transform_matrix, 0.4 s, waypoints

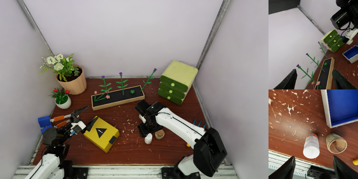R 199 -141 114, 3 1 -100, 42 -91 0, 72. L 232 161 273, 61 -76 21, -46 -56 -69, 68. Camera -113 -69 877, 64 2 -77, 0 -100 -2
right matrix: 0.908 0.419 0.025 0.199 0.418 -0.908 0.014 -0.141 0.029 -0.002 -1.000 0.114; gripper: 0.072
left matrix: -0.640 -0.463 0.614 0.232 -0.324 -0.561 -0.762 0.161 0.697 -0.686 0.209 0.273; gripper: 0.068

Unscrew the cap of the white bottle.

right matrix: 0.912 0.411 -0.008 0.191 0.411 -0.912 -0.009 -0.145 -0.011 0.005 -1.000 0.118; gripper: 0.070
left matrix: -0.886 -0.335 0.320 0.193 -0.205 -0.337 -0.919 0.123 0.416 -0.880 0.230 0.306
